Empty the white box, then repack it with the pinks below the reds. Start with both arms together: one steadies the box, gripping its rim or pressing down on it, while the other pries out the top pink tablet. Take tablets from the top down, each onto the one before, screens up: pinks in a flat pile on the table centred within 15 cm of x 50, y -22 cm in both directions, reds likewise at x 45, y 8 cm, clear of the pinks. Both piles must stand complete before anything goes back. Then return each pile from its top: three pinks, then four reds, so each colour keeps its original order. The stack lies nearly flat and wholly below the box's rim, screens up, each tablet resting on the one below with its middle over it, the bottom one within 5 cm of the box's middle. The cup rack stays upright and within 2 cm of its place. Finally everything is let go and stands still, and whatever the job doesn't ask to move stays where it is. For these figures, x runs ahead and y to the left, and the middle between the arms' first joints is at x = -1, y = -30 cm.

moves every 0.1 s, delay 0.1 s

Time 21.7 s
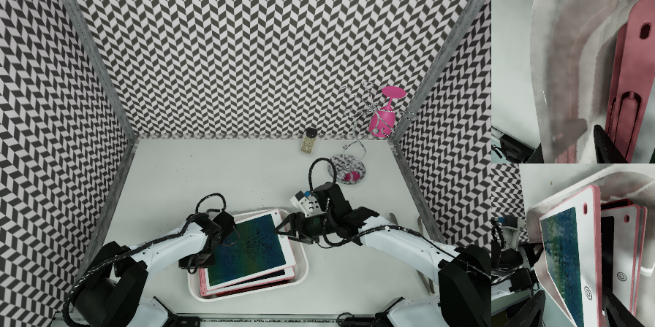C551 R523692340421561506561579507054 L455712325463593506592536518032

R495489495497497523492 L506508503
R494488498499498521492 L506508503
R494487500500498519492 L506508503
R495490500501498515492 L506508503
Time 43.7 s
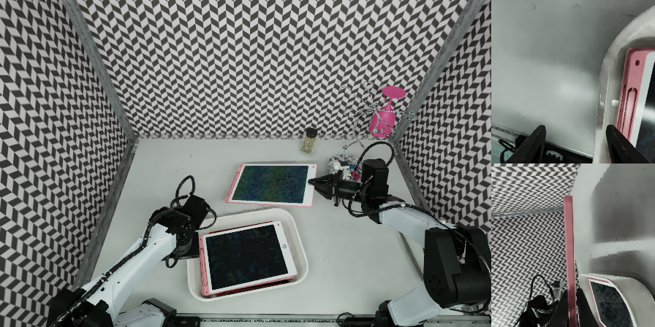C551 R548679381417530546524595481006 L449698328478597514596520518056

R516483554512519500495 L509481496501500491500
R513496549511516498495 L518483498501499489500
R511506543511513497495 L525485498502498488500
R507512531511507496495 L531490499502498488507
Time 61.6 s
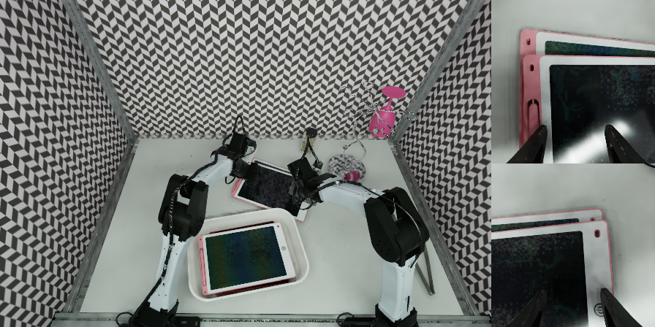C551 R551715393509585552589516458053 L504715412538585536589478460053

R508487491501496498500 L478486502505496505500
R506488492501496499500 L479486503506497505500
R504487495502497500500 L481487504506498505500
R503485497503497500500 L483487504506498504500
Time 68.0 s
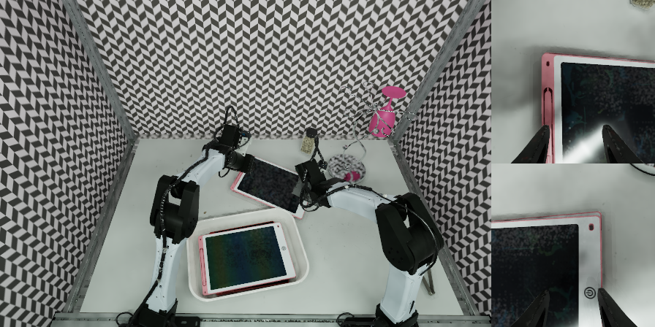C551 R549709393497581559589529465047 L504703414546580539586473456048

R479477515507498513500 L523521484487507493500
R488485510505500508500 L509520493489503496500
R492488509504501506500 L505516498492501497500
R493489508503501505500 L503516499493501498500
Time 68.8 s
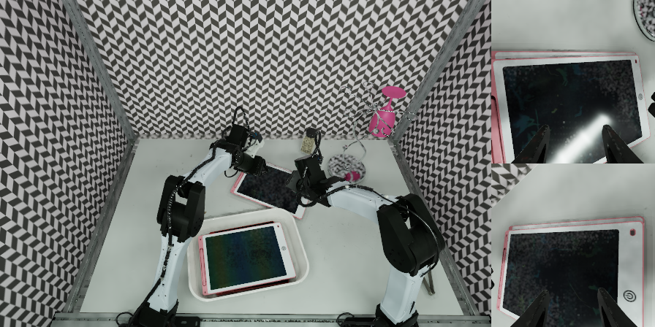C551 R542705396486576564586541470047 L513703409556578528578462450048

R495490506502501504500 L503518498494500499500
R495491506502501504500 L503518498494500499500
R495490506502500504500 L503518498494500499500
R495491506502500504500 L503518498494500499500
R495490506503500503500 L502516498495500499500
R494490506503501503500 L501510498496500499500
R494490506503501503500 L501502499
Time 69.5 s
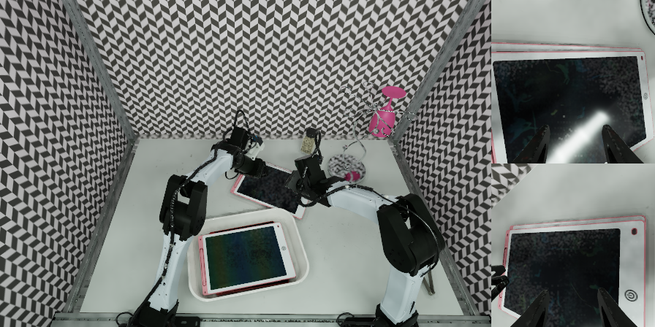C551 R542705396485576563586542470047 L513707409556579524578460452048

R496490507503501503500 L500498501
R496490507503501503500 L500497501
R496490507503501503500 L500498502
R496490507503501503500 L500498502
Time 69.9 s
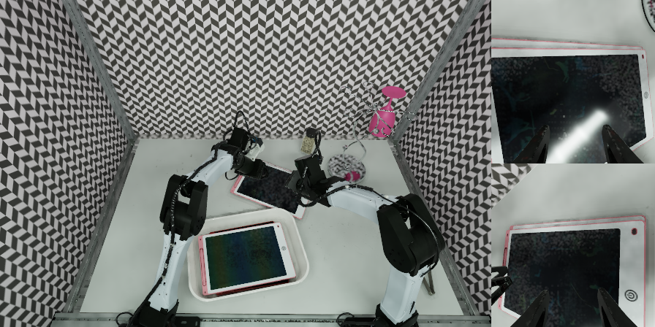C551 R542705396485576563586542470047 L513708408557579523577459452048

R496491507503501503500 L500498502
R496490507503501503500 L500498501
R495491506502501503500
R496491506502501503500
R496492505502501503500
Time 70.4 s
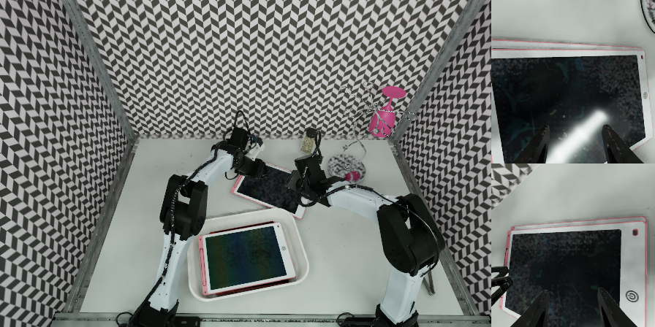C551 R542704396485575564586542471047 L513707408557579523577459452048

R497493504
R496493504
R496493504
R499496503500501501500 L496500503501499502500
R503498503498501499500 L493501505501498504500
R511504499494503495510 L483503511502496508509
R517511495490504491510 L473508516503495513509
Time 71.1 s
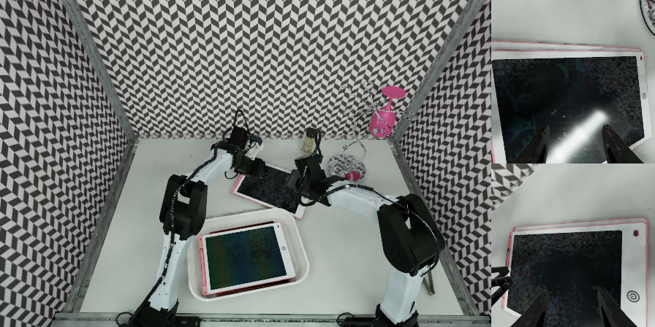C551 R542703397485576564586542470049 L513706409556579524578459453050

R526519491485505487515 L463513519502493518514
R533527487482505483509 L457516519502493521509
R531532485482504483509 L461519514502494520509
R528535483482503484505 L466520508501496519505
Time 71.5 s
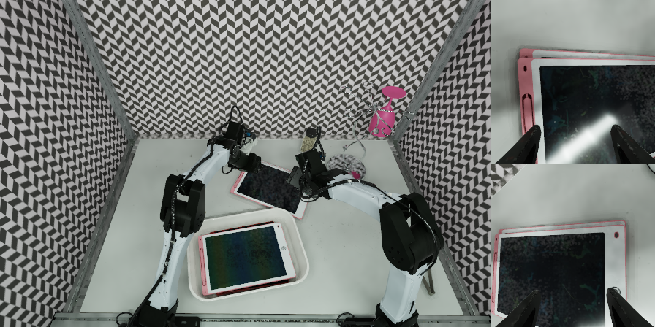C551 R547704396493582557587533464065 L504707416545584530585469457066

R520533486486502487500 L477522503501498515500
R514529492490501490500 L485522502501499511500
R510528495494501493500 L491523500501500508500
R507528498496501494500 L494527499501500507500
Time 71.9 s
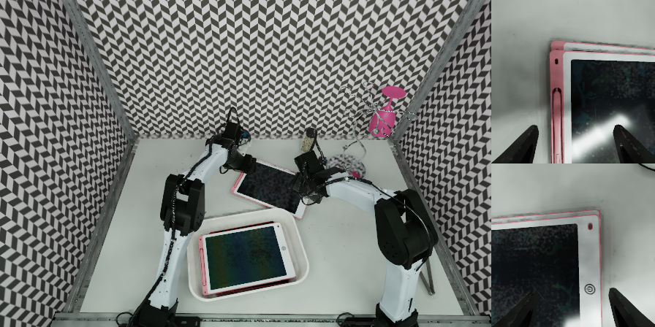C551 R551710392501588548589521459069 L499711417535588531589478460069

R506529499496501495500 L495530499501501506500
R506532498496500495500 L497530500501501505500
R505531497496500495500 L499525501502501505500
R504528497497500495500 L500521500502501504500
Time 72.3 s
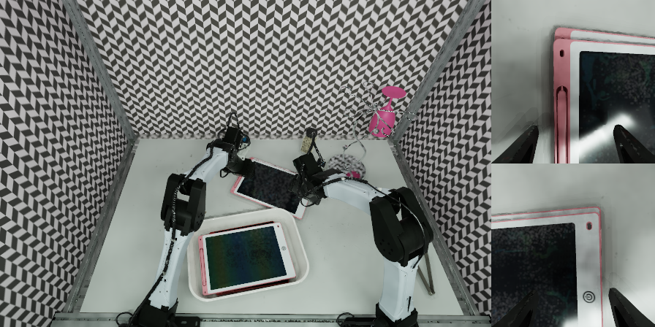C551 R552714393502588547589519459069 L498717416533589531590480461069

R502522499497500496500 L502515499502501504500
R500518500498500496500 L504515496501501504500
R497516501498500497500 L506514492499501504500
R493514503498500497500 L509514489498502504500
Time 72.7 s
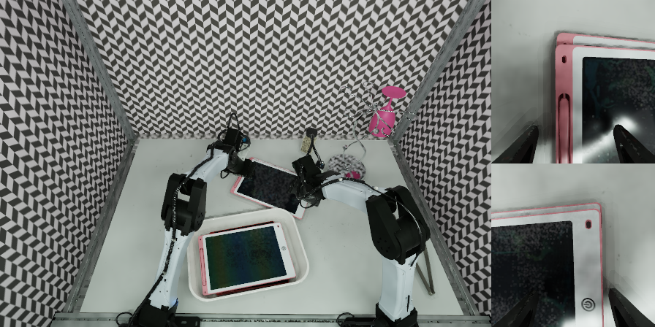C551 R552717393503588547589519459069 L498717418534588533590481460069

R489511505 L513514487498502503500
R486509507499500499500 L515514485498502503500
R485507506500500501500 L515513484497502501500
R482505506502499503500 L517513482495503500500
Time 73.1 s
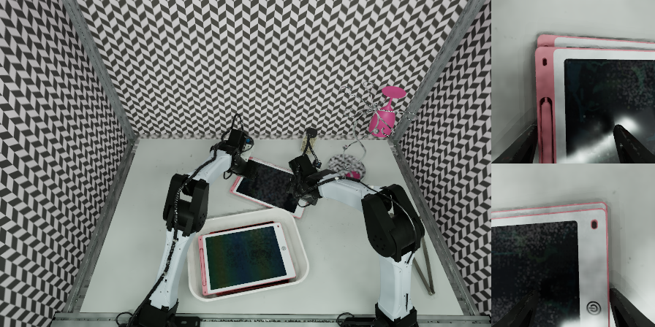C551 R550717394504588547590518459069 L501718417534588534589482459069

R478502508503498506500 L521513478494505498500
R474499510505497508500 L525512476493506496500
R473497511505495510500 L527511474492506496500
R473496513505494510500 L528511472491506495500
R474496514504491511500 L529510470490504495500
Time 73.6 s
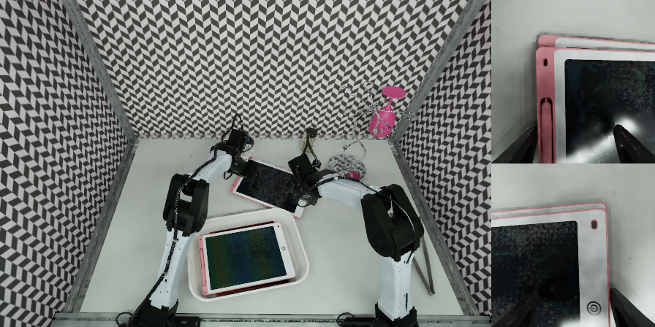C551 R550717394504588547590517459069 L501718418533588534590481460070

R475496514503489511500 L529510468490502496500
R477497515502486512500 L528509466488500496500
R478496515501484511500 L528509464488499497500
R478496515500483511500 L528508461487498497500
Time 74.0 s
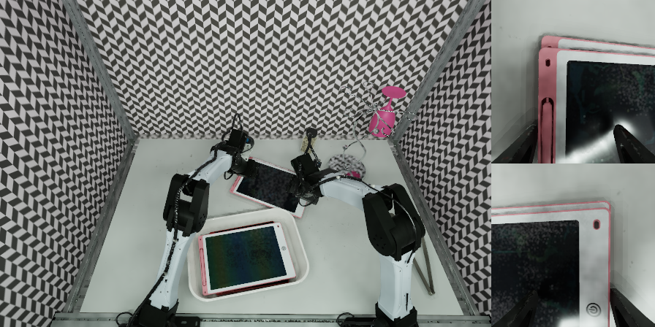C551 R550718395500589545591519463069 L501717418533588535591480464070

R479497514499482510500 L527508458486498498500
R477498513498481509500 L526507456485497498500
R476498512498480509500 L525507456485497498500
R474499510498481509500 L524507456485497498500
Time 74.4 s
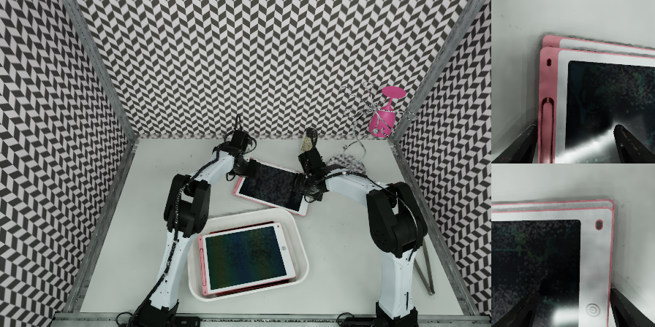C551 R552718397494591541594519471070 L502717416531588535594478472070

R473499508498482509500 L524506456486498498500
R473500506499484509500 L522506459487500499500
R473500505499486509500 L521506461488501499500
R478501504499490508500 L515506465489502500500
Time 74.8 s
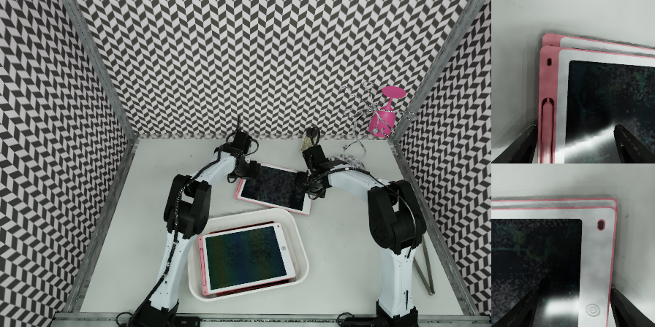C551 R554718398490593536596518479070 L502717414528590534595478480070

R484502503499492506500 L509507468490502501500
R494503501499495503500 L498507472490502504500
R504504499498497500500 L488507475491501506500
R504504499498498500500 L489506477491501506500
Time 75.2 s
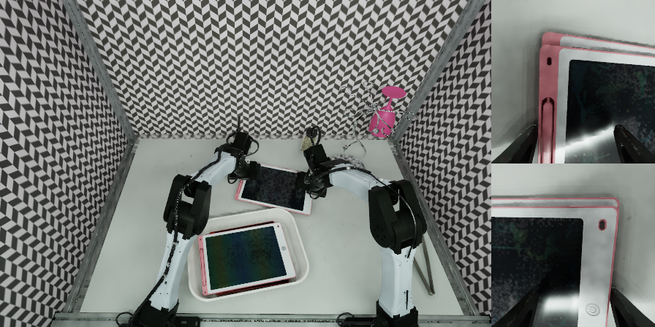C551 R554718398489593535597518482070 L502717412527591533596478482070

R509503496497499498500 L483503479492500508500
R514501494496500496500 L479502481493500509500
R514501493496500496500 L480501483495500509500
R512495492496500496492 L478495485496499510492
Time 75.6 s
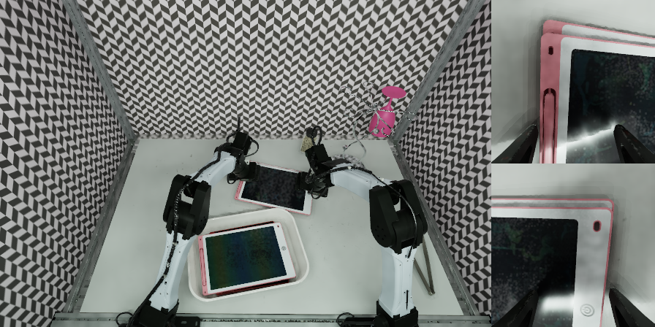C551 R555718397489593534597518483070 L501717410526592529596479482070

R512490491497500495492 L477490486497499510492
R511485492497500494484 L479484487498500510484
R510481493498500494487 L482479489499500509488
R508483496499500495490 L486476493501501508490
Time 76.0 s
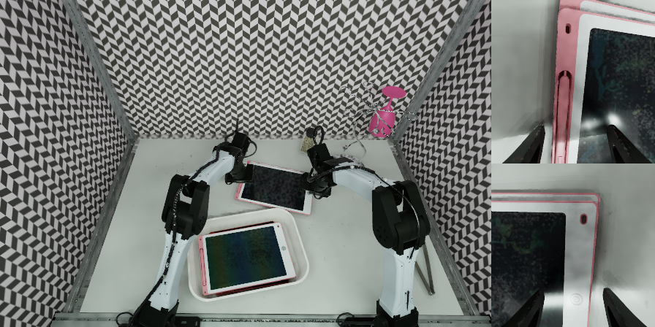C551 R558716396492594532597514482054 L497718407521595525597483484054

R506487496499500496500 L489475496503501507500
R505492496499500497500 L491476499504501506500
R504495497499500497500 L493477500505501504500
R503495498 L494478501505501504500
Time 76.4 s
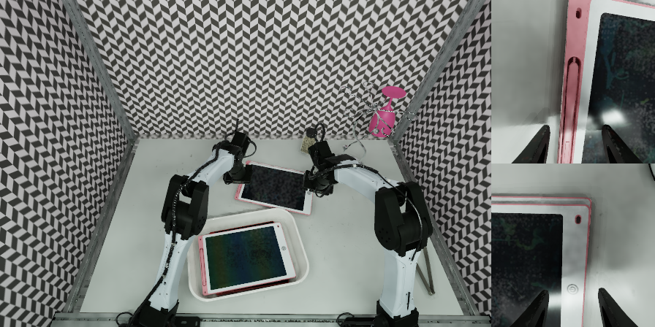C551 R559713395494595532598512482048 L495717405517596522598486485048

R502495498 L495478502505501503500
R502495499 L495479502505501503500
R503495499 L496479502505501503500
R503495499 L496479502505501503500
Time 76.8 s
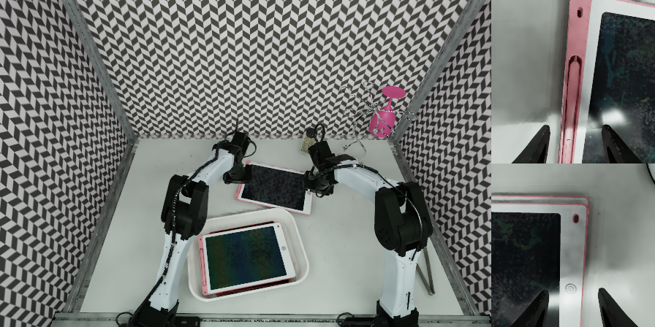C551 R559713395495595532598511482048 L495717405517596522598486485048

R502495499 L496479502505501503500
R502495499 L496479502505501503500
R502495499 L496479503505501503500
R502495499 L496479503505501503500
R502495499 L497481503505501502500
R502495500 L497484501504501502500
R502496501 L497487501504501502500
